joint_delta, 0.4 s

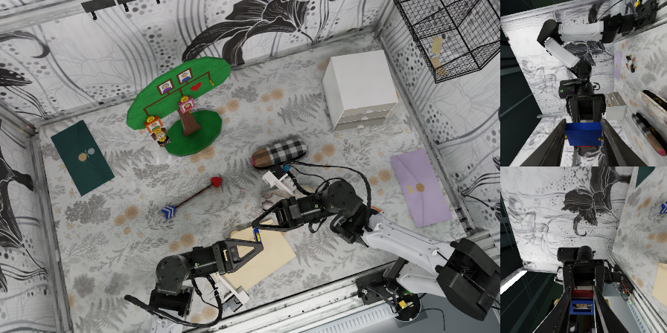R joints 34 80 37 45 -54 88, 227 13 259, 3 100 2, 7 2 -100, 31. L joints -29 67 26 46 65 93, 179 35 255, -5 -100 1, 15 -2 -99, 46. Camera 116 69 1112, 27 -9 -96, -31 -95 0

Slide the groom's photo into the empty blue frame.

R500500500503515501515 L501501501500496500455
